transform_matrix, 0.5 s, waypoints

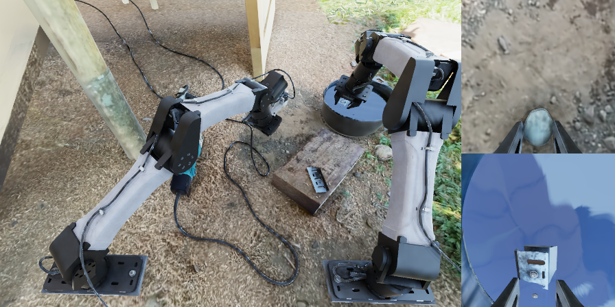R 543 -375 79, 25 -2 -97, -49 -87 -10, 37. L 471 -111 26, 36 -27 -89, -65 -76 -3, 33. Camera -82 -4 600, 61 3 -79, 3 -100 -2
right matrix: 0.836 -0.489 0.247 0.543 -0.500 -0.866 -0.024 -0.375 0.225 -0.104 -0.969 0.079; gripper: 0.037
left matrix: 0.669 -0.652 0.356 0.471 -0.592 -0.758 -0.275 -0.111 0.449 -0.027 -0.893 0.026; gripper: 0.033

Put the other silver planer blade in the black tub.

right matrix: 0.818 -0.481 0.316 0.567 -0.495 -0.868 -0.040 -0.380 0.293 -0.124 -0.948 0.062; gripper: 0.015
left matrix: 0.650 -0.673 0.354 0.477 -0.591 -0.740 -0.321 -0.120 0.478 -0.001 -0.878 0.020; gripper: 0.012
